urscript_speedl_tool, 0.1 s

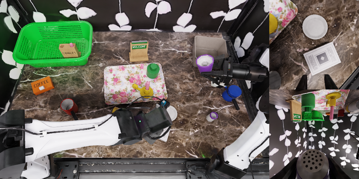R 282 535 366, -94 22 28, -29 -1 -96, 52. L 75 628 162, 37 88 30, 73 -7 -68, 30. Camera 719, 1 89 45, 100 -1 0

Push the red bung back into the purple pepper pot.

speedl(in_tool([0.000, 0.000, 0.000, 0.00, 0.00, 0.00]), a=5) # right
rq_move(146) # right
speedl(in_tool([-0.101, -0.098, -0.027, 0.11, -0.41, -0.18]), a=5) # left
rq_move(173) # left
